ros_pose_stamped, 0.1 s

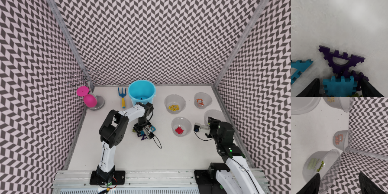R 276 -319 157, 87 -8 -48, 48 -3 87, 64. L 275 101 21, -19 -1 -98, -59 80 10, 68. Camera -103 74 892, 63 1 -78, 0 -100 -1
right_pose: {position: {x: 0.2756, y: -0.3190, z: 0.1566}, orientation: {x: 0.631, y: 0.587, z: 0.340, w: 0.377}}
right_gripper: {position: 0.0635}
left_pose: {position: {x: 0.2751, y: 0.1013, z: 0.0212}, orientation: {x: 0.313, y: -0.945, z: -0.024, w: 0.090}}
left_gripper: {position: 0.0678}

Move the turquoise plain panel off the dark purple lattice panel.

right_pose: {position: {x: 0.2751, y: -0.3202, z: 0.1587}, orientation: {x: 0.630, y: 0.583, z: 0.343, w: 0.381}}
right_gripper: {position: 0.0637}
left_pose: {position: {x: 0.2753, y: 0.1017, z: 0.0215}, orientation: {x: 0.311, y: -0.946, z: -0.025, w: 0.090}}
left_gripper: {position: 0.0645}
